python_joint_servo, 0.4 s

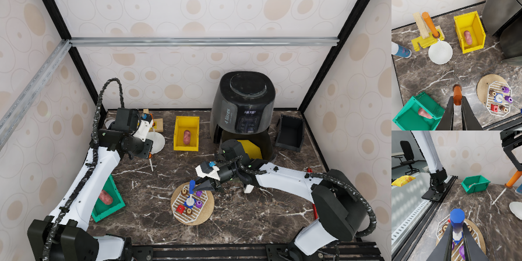R joints 41 92 52 0 -60 -36, 195 51 179, -26 91 -32, 96 27 -1, 17. L joints -12 76 75 -57 4 8, 324 230 234, 49 -17 -85, -33 -94 -1, 14. Camera -121 58 884, 63 -2 -78, -2 -100 1
right.servo_j([0.719, 1.607, 0.903, 0.005, -1.040, -0.621])
right.gripper.move(0.017)
left.servo_j([-0.203, 1.332, 1.303, -0.990, 0.076, 0.138])
left.gripper.move(0.014)

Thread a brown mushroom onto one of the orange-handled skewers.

right.servo_j([0.716, 1.611, 0.904, 0.016, -1.033, -0.626])
right.gripper.move(0.000)
left.gripper.move(0.000)
